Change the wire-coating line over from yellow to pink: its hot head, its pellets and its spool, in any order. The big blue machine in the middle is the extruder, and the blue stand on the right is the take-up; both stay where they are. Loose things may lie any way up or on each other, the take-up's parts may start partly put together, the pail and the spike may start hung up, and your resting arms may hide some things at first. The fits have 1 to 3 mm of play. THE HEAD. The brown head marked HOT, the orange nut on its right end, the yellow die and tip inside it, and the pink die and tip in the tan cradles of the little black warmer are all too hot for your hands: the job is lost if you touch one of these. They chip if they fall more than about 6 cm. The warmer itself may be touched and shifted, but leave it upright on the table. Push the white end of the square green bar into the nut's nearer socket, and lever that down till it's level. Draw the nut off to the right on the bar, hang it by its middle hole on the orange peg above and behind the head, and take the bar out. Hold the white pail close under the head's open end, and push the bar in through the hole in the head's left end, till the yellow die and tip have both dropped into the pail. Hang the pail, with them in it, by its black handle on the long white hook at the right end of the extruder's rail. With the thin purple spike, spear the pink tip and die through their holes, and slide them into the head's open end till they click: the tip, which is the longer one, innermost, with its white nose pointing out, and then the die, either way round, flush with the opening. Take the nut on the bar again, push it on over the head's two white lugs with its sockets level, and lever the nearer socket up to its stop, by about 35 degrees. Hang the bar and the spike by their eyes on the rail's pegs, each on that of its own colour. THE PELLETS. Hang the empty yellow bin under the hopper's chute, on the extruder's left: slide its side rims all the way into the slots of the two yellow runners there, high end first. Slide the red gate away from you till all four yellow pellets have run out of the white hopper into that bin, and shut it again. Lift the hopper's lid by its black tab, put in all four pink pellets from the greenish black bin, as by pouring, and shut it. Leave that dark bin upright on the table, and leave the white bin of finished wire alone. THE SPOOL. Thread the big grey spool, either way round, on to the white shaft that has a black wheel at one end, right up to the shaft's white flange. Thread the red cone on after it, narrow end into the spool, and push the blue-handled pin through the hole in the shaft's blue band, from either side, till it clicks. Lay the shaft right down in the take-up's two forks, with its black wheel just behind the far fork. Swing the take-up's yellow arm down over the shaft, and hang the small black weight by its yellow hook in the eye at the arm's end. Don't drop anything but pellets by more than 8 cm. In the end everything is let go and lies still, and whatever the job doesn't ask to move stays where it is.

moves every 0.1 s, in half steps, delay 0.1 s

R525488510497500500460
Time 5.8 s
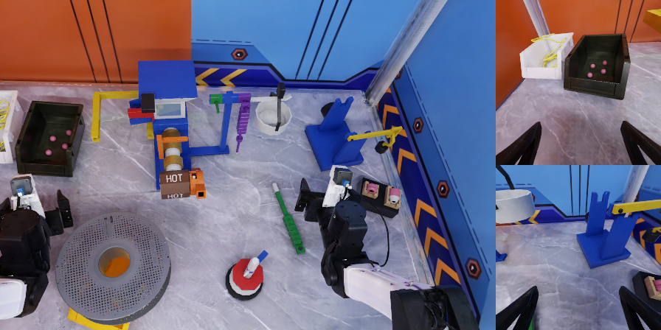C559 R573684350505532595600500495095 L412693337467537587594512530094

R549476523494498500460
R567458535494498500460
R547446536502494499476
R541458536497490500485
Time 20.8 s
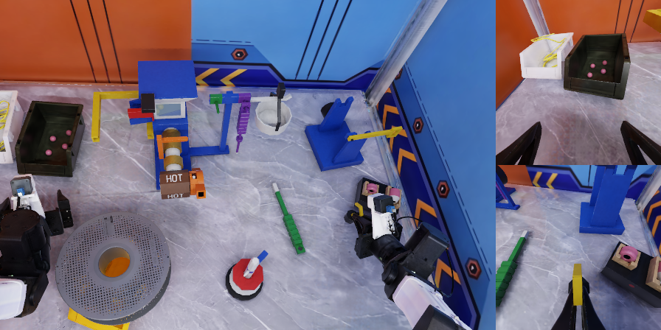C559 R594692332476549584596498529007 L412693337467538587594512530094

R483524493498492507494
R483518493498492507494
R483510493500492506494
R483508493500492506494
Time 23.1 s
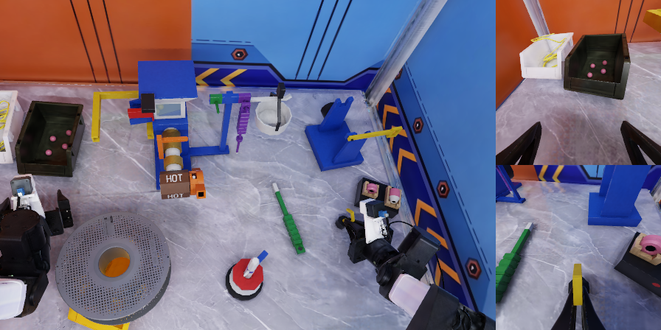C559 R591699331470550581594503533007 L412693337467538587595512530094

R507520502500504494494
R508520503500504494494
R500500500500500500494
R500500500500500500494
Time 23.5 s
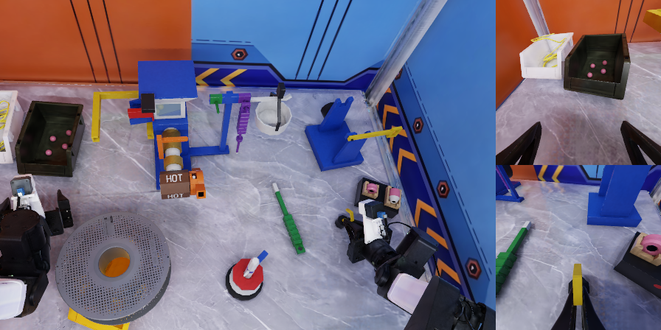C559 R591700332470548582594501534007 L412693337467538587595512530094

hold
hold
R499502498498500501524
R499502498498500501524
R500502497498500501519
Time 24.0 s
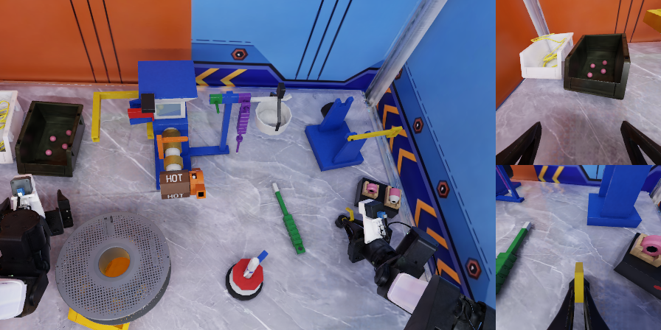C559 R591700332470548582594501534029 L412693337467538587595512530094

hold
hold
hold
hold
hold
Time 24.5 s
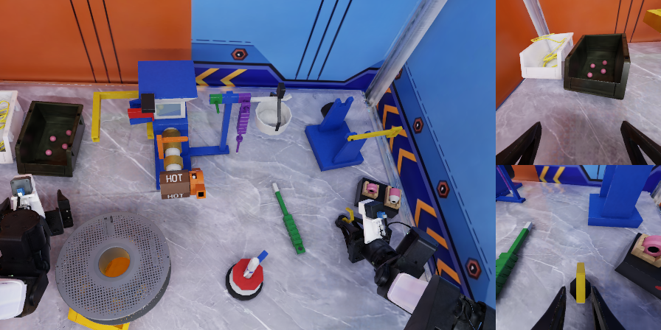C559 R591700332469548582594502534030 L412693337467538587595512530094

hold
hold
hold
hold
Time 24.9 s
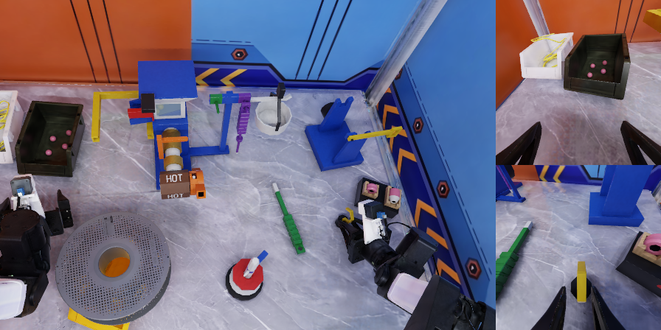C559 R590700332469549582594502534030 L412693337467538587595512530094

R515460487505502496500
R526424472507502496500
R543400470509502495470
R546404476504500499470
R541438502498498507487
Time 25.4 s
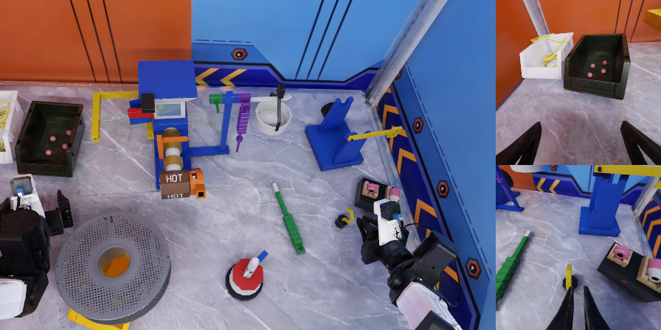C559 R599685329476544587595493530000 L412693337467538587595512530094

R537464521496500514500
R534478534497502515500
R529478552503504513500
R525470568508506509500
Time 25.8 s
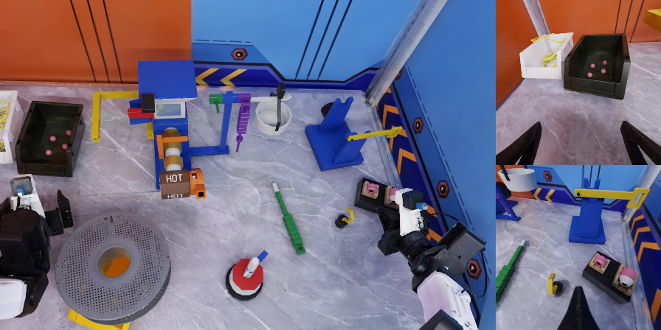C559 R604681333475544586596498529000 L412693337467538587595512530094

R521462580512506505500
R523460594518508503500
R530464599521514503500
R534472595521516503500
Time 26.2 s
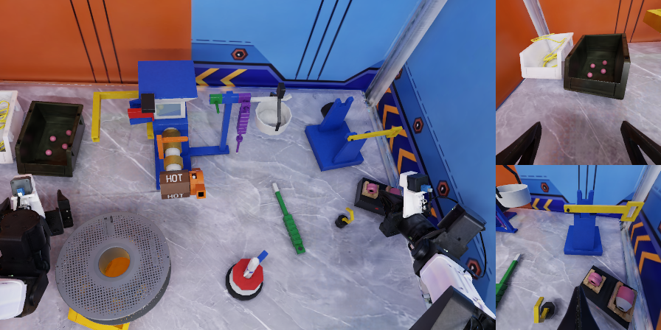C559 R605678344472538588596501529000 L412693337467538587595512530094

R538478596522514504500
R544478602524512503500
R543478595524510503500
R535482586521508503500
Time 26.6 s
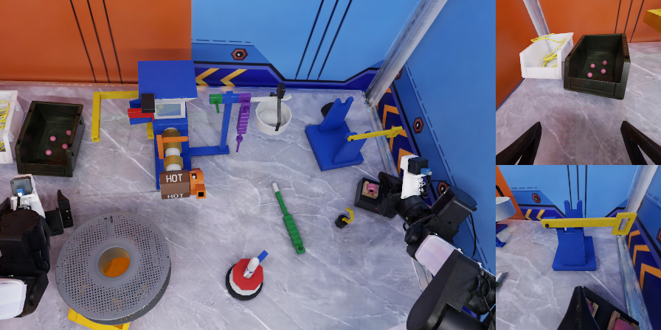C559 R609680358473532591596504527000 L412693337467538587595512530094

R529482573521506503500
R525486566518506503500
R522488555515506503500
R517486544513506500500
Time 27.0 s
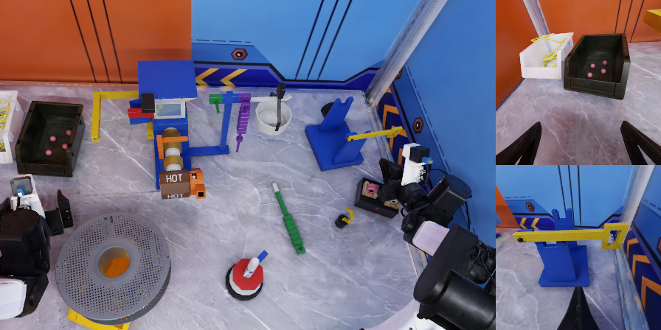C559 R612681366473526593596506526000 L412693337467538587595512530094

R513484539511506498500
R507486536509506498500
R506490534506506498500
R506494534506506498500
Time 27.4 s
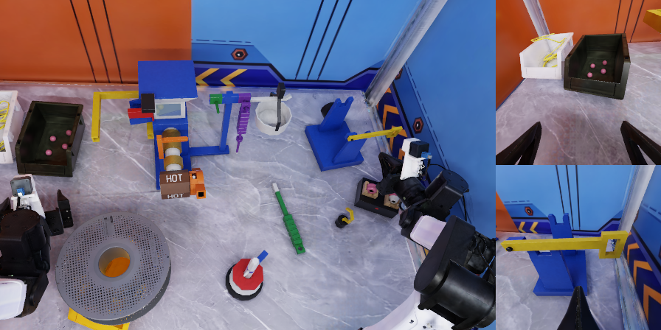C559 R611680370472524593596506527000 L412693337467538587595512530094

R508494533506506498500
R508496533503506497500
R509494526503506497500
R510492521503506497500
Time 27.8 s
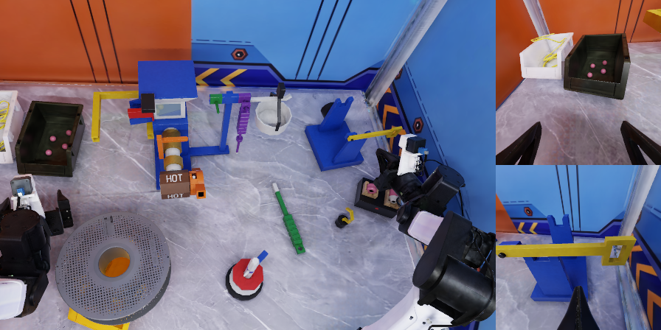C559 R611680373472523593596505527000 L412693337467538587595512530094

R510498515502506499500
R512500514502506499500
R509500513502506499500
R509500513502506499500
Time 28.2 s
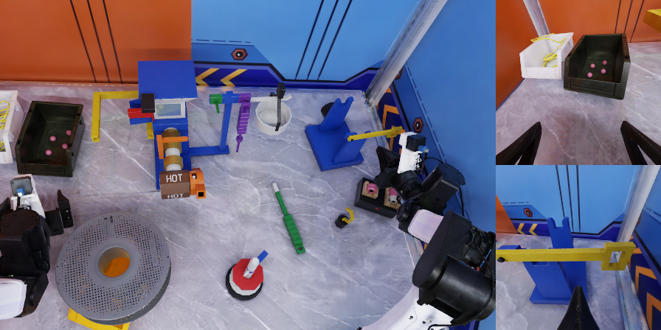C559 R611680373473523593596505527000 L412693337467538587595512530094

R508500512503506500500
R507498508
R505496506
R503492503
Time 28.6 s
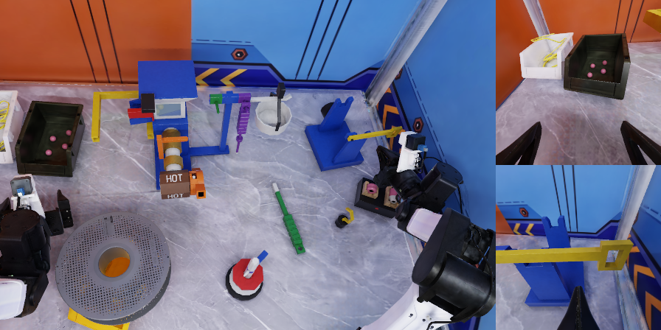C559 R612680374475523594597505524000 L412693337467538587595512530094

R501492502
R500496500
hold
hold
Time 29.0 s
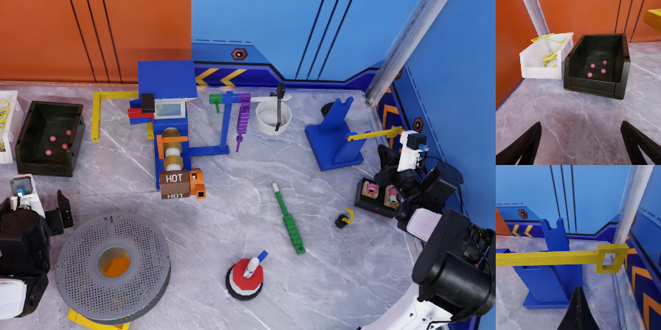C559 R612680375476522594597504524000 L412693337467538587595512530094

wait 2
R495500512
R491498529501496502500
R489496539
R490500540497496505500
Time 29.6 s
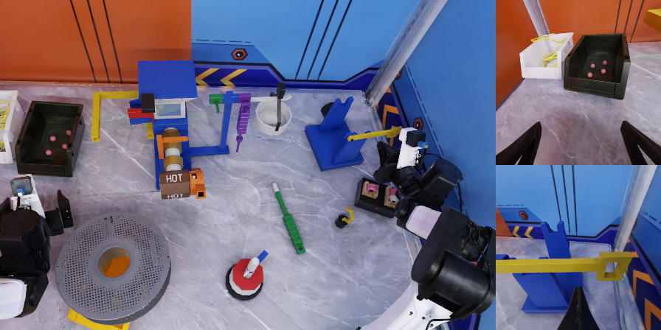C559 R611678378474520594596504526000 L412693337467538587595512530094

R501462520498500504500
R515426505501502502500
R508412493
R495396491
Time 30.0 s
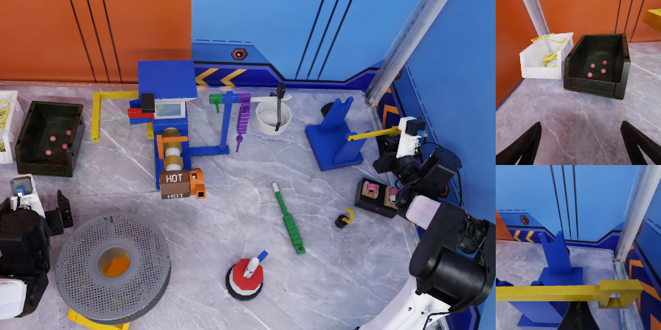C559 R611674382473521594596505527000 L412693337467538587595512530094

R484392487
R477402486
R464418483
R457426481
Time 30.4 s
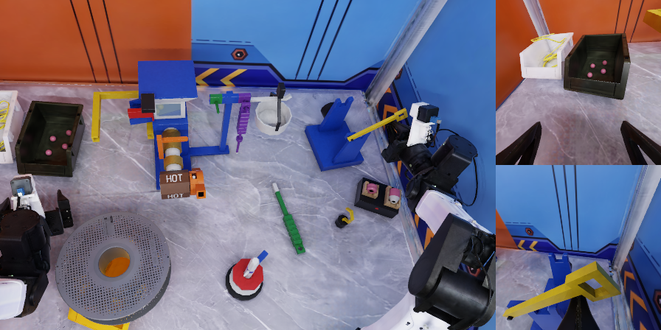C559 R608659381473518595596503527000 L412693337467538587595512530094

R449440475494500502500
R445450471494500502500
R440464467491502502500
R441482466491504502500
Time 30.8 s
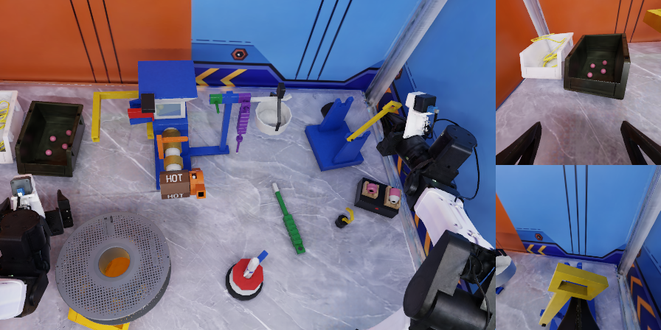C559 R600651379471520594596504528000 L412693337467538587595512530094

R458494470491504502500
R468502475494504502500
R475506480494504502500
R480508480494504502500
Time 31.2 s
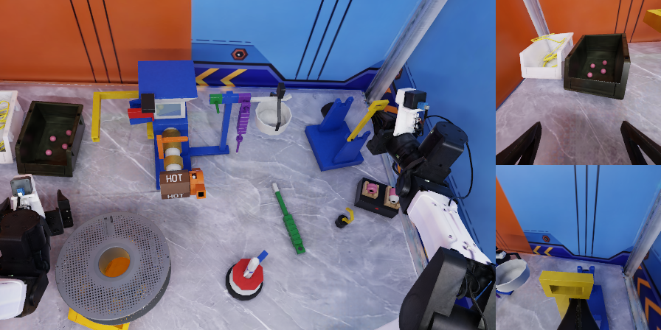C559 R593649377472521594596505528000 L412693337467538587595512530094

R476500481
R479496481500504500500
R477498483
R483498483
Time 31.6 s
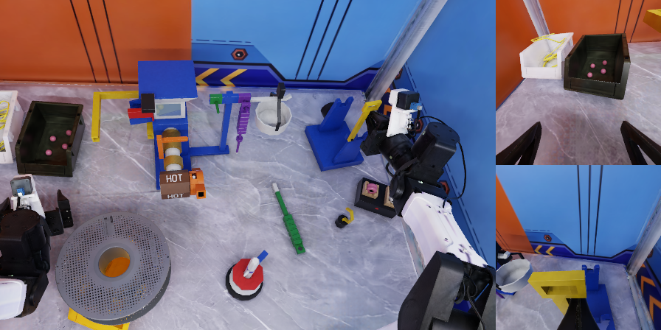C559 R589650376472521594596505527000 L412693337467538587595512530094

R485494486
R485492486
R480492486
R480490486
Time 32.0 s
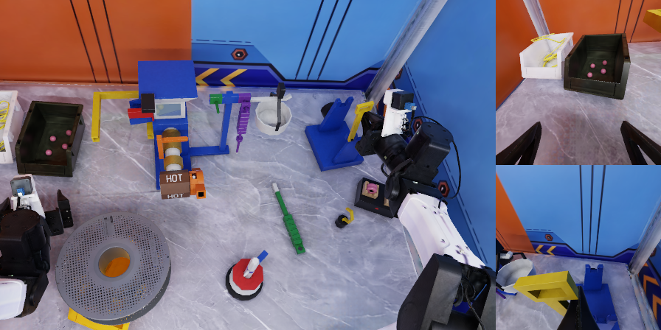C559 R587650376473522594596505527000 L412693337467538587595512530094

R487492485
R493492485
R497494484
R497492484
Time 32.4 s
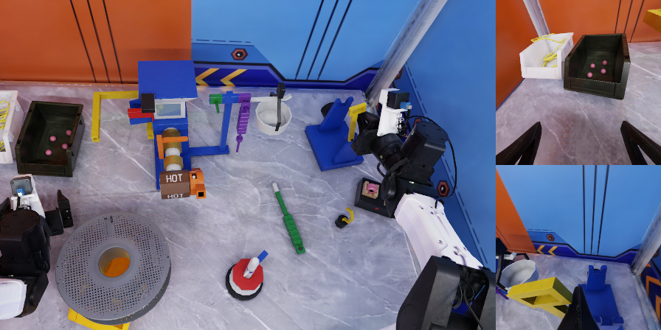C559 R586650376473522594596505527000 L412693337467538587595512530094

R497492484
R498492486
R498492489
R499494496
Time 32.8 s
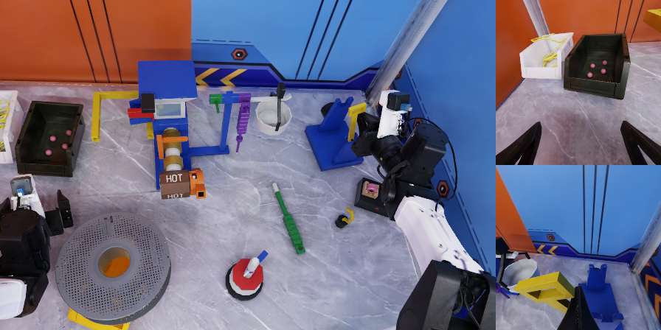C559 R586649375473521594596505526000 L412693337467538587595512530094

hold
hold
hold
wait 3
R517504477 L503470500496506493460
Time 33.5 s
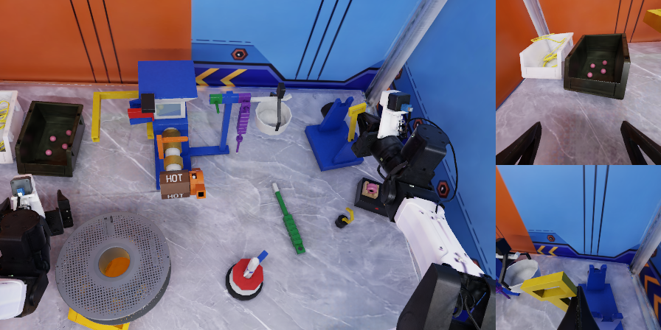C559 R585649375473521594596505526000 L412693337467538587595512530094

R536506456499498498500 L505442503491510484460
R544504441 L509416508490514479468
R527500434498488494536 L518410506485518473489
R494506429493474492536 L529438491471522472494
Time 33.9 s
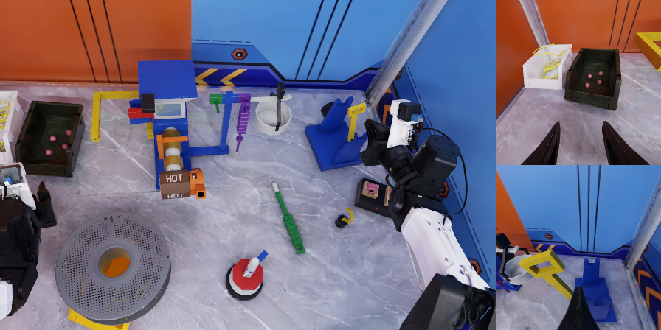C559 R592648367476520595597504524012 L412677339474537589596505526045

R473516439489470494524 L530476479463522476500
R465522441486466493500 L543480476462522475500
R463528442485466492500 L553478473463522476500
R460530439483464493500 L561462473465524475500
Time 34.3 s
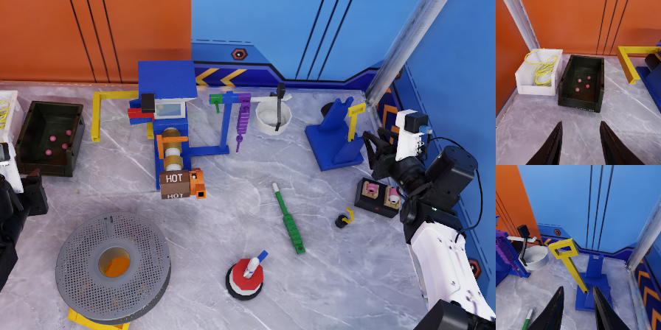C559 R589647359465523591593500536035 L416670339487551585599498517045

R456522437487462491500 L571452473470520478500
R455514436488460492500 L583456471472518480500
R459506440491462492500 L580470467471514482500
R460500439492462491500 L579482463475506487500
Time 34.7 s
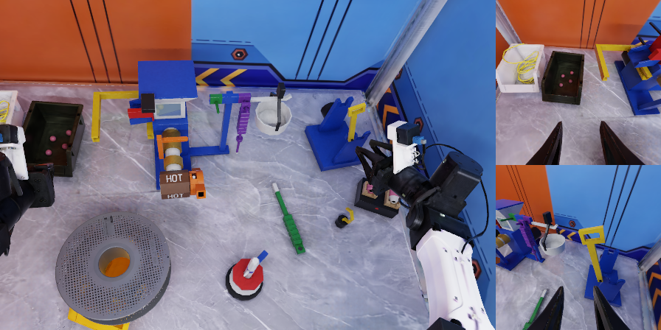C559 R583649351453529583586497550035 L428661337500560580599491507045

R459492438492460491500 L579490466477502491500
R460492439493462492500 L576496469479498494500
R458496436492462494500 L569498472485494497500
R457504432489462494500 L563502472487490500500
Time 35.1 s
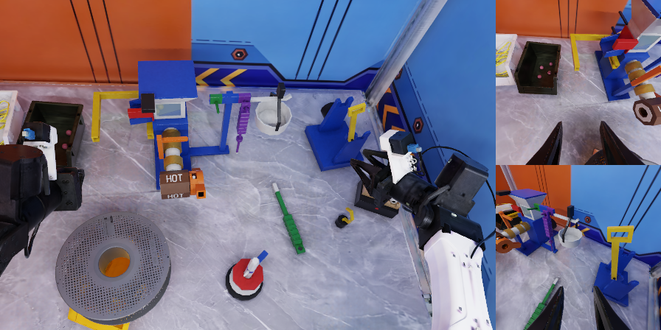C559 R578649344443534575577491563035 L443658333508566574599487502045

R455504430488462495500 L564506473489490502500
R453506430487460498500 L564500473493488501500
R448508428486460499500 L561492473496488501500
R446512428483458502500 L560488472498488501500
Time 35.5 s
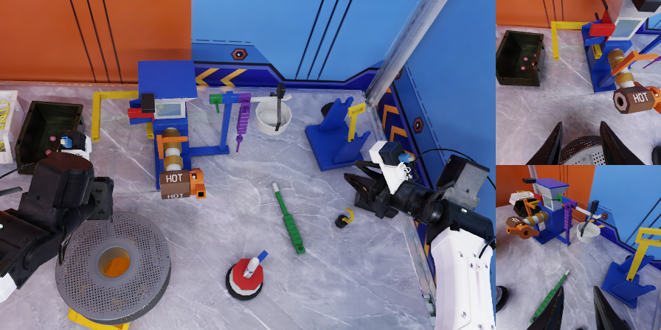C559 R574649336435541564566487574035 L457660328509570571599487500045

R448516428480460501500 L557484472503488503500
R447520430479460503500 L559486470503486503500
R450520430479462503500 L556486470504486505500
R453514427479462503500 L556482470505486506500
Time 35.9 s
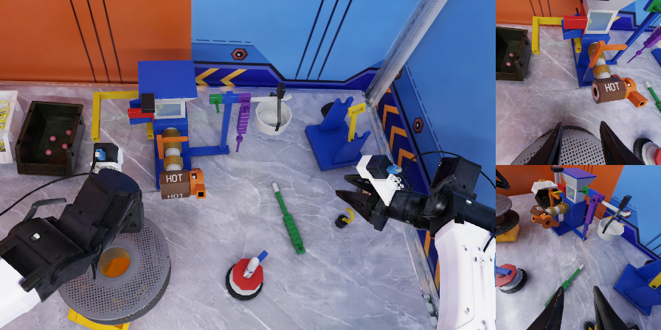C559 R568652328428548550551488585035 L471658323510569572599487499045

R456508427479464500500 L553480470508486506500
R457506426479464497500 L552480471508486506500
R457506423479466497500 L552478471509484508500
R459506422477466498500 L549476471512484508500
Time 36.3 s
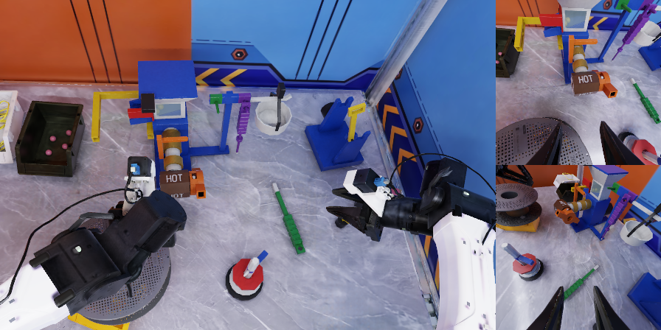C559 R562653320424554536535488593035 L485656317509567574599488498045

R460506421477468498500 L548474469513484509500
R460502421478468496500 L546474468516484510500
R461500418478468496500 L545470469518482511500
R461498418479470494500 L543472468518484511500
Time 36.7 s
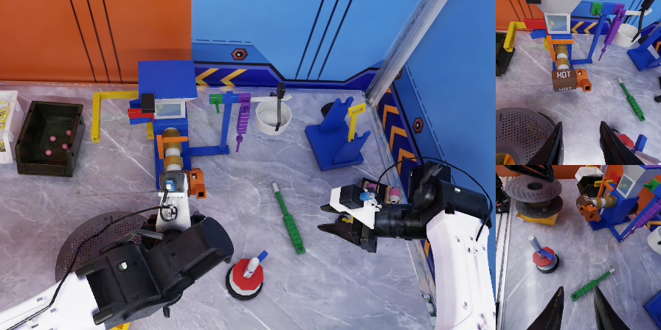C559 R557656312423560521519490598035 L498652311508562578599489499045

R462496416479470494500 L542472466519484513500
R464498415478470496500 L538472464520484514500
R465502417475472495500 L537472463522484513500
R476502433473480499500 L535478461523486514500
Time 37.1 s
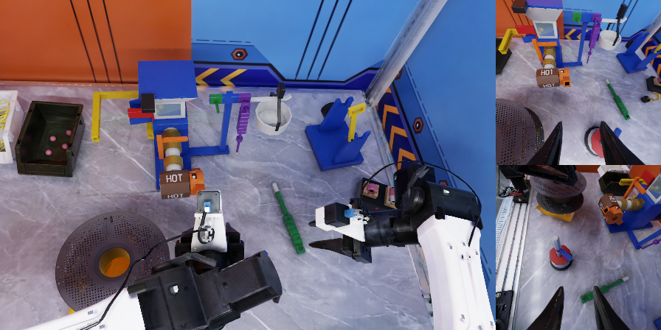C559 R552656304424565510503489599035 L511648304506556582599489500045

R485500446474490501500 L534482460526488515500
R493500458474496504500 L534484460527488516500
R493498464476498505500 L533498458532490515500
R491498465477498507500 L533510458536490517500
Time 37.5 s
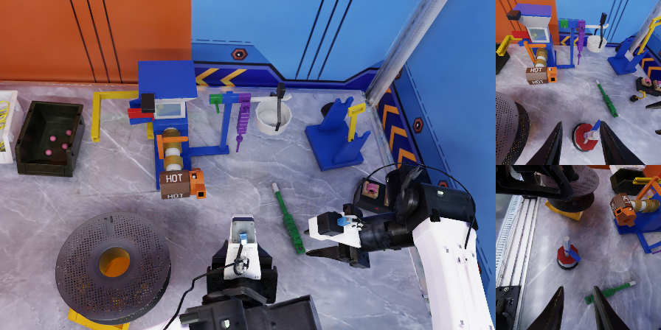C559 R551656302426567506499490600035 L522647296505549587600490500045

R491498465477498507500 L525518462536490517500
R491498468477498507500 L516534473537492515500
R493496474480498507500 L503546482537492515500
R494496478484500506500 L492552491536492514500
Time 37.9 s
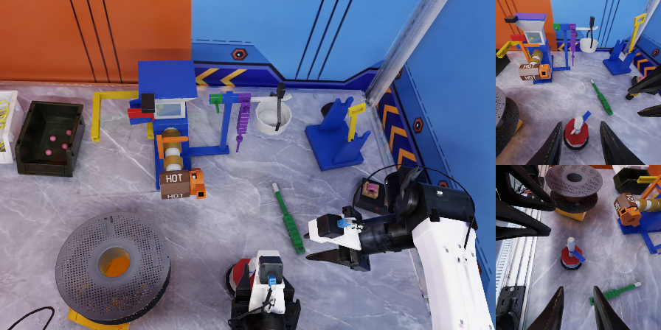C559 R550656299425566502498494600035 L528655289502538593600495500045

R496496483487500506500 L495544494532494512500
R496494483488502505500 L495540497529496512500
R496494483488502505500 L492530499525496510500
R496494483488502505500 L489526499523498512500
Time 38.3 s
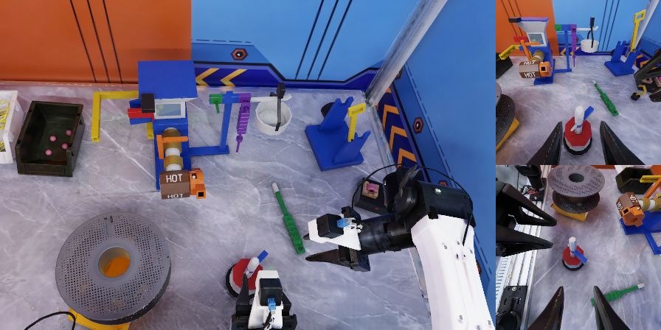C559 R550657299425566501498495600035 L528663288501529596600496500045

R496494483488502505500 L489526499522498513500
R496494483487502503500 L489524499520498514500
R496494483489500502500 L490518498517498514500
R496496483489500502500 L489516499517498514500
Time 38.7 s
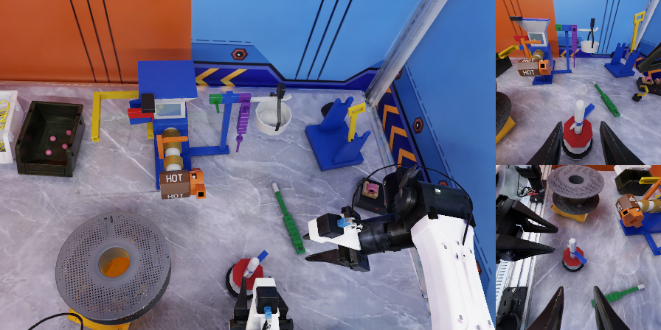C559 R550656299424565502498495600035 L529667288501525597600495501045

R497496481489500502500 L486518499517498517500
R498496483489500502500 L486520499517498517500
R498496483489500502500 L487516498516498518500
R497496481489500502500 L487510498514498517500
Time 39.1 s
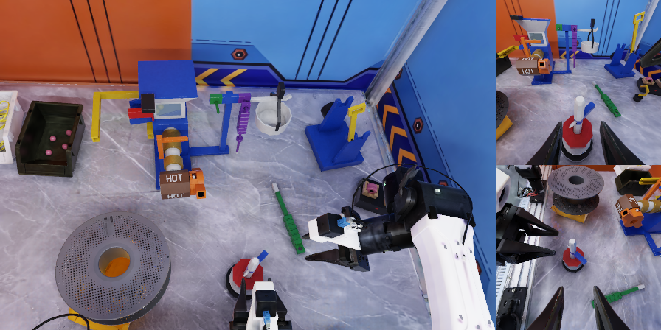C559 R550657299424565501498496600035 L529669288500522597600495501045

R497496481489500502500 L486504499513498518500
R497494481490500501500 L486500499512498516500
R497494481490500501500 L486500499512498516500
R497496481490500501500 L486500499512498516500
